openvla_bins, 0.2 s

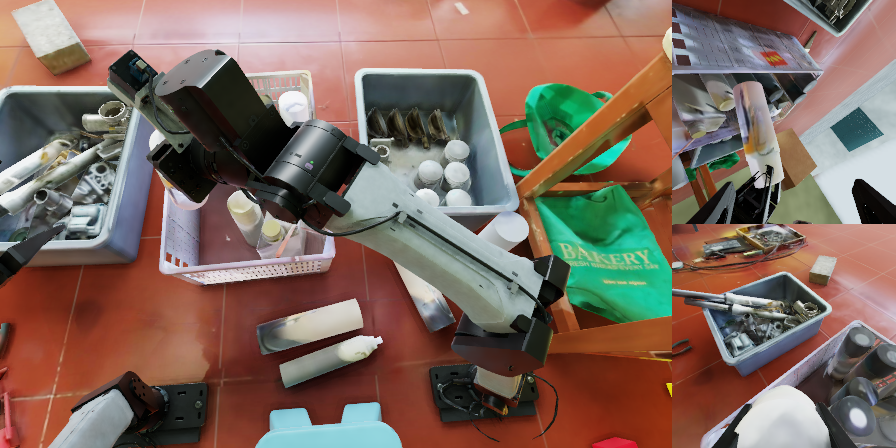R -213 -100 433, -78 -22 58, 50 -78 38, 45. L -342 -26 365, 23 -44 87, -56 -79 -25, 87. Camera 717, 4 -39 -92

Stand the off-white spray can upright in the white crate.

120 132 147 121 139 124 0 128 128 128 128 128 128 237
